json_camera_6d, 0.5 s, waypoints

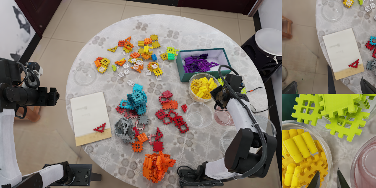R 395 13 917, 18 -3 98, 57 82 -8, 23. L -368 7 672, 0 -1 100, 100 1 0, 92. Camera 927, 2 -44 -90
{"right": {"position": [0.395, 0.013, 0.917], "rotation": [0.806, -0.571, -0.159, 0.566, 0.821, -0.079], "gripper": 0.023}, "left": {"position": [-0.368, 0.007, 0.672], "rotation": [0.015, -1.000, -0.009, 1.000, 0.015, -0.003], "gripper": 0.092}}

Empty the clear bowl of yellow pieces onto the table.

{"right": {"position": [0.399, 0.018, 0.941], "rotation": [0.807, -0.577, -0.130, 0.569, 0.817, -0.092], "gripper": 0.022}, "left": {"position": [-0.368, 0.007, 0.672], "rotation": [0.016, -1.000, -0.011, 1.000, 0.016, -0.003], "gripper": 0.092}}
